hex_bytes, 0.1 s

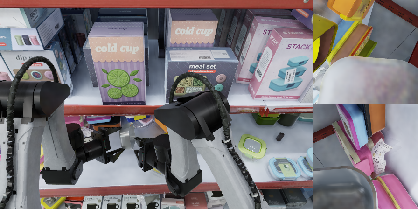R -62 609 440, -63 35 69, -5 87 -48, 46. L -121 585 449, 70 30 64, -14 -83 54, 75. Camera 757, 1 68 73, 100 -1 0

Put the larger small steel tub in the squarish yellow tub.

7DE7F783D8107EB7EF80E80080080080080080057C
